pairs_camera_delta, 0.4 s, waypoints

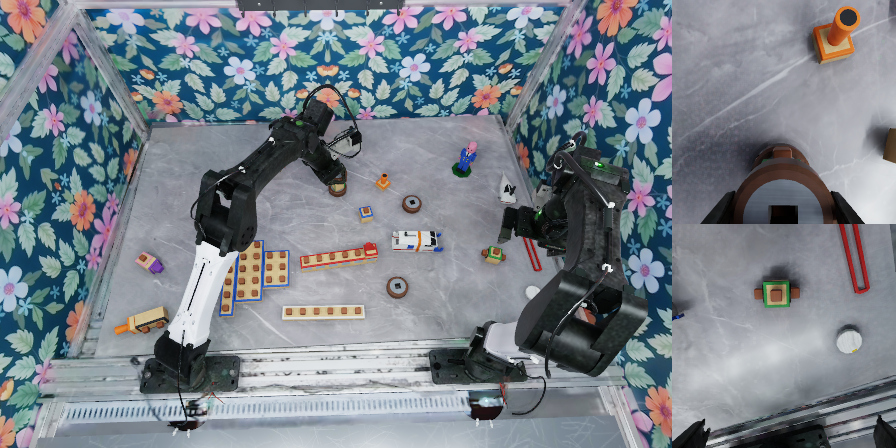R 396 43 788, 1 46 89, 95 27 -15, 96. L 2 -135 1011, 44 27 86, 48 74 -47, 52. Camera 877, 1 -51 -86

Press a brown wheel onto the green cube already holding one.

R: position x=-1 y=+0 z=+0 rotation rx=+0.2 ry=+0.0 rz=-0.3 | L: position x=-4 y=+13 z=+13 rotation rx=-1.0 ry=-1.1 rz=+0.5 grip=-41
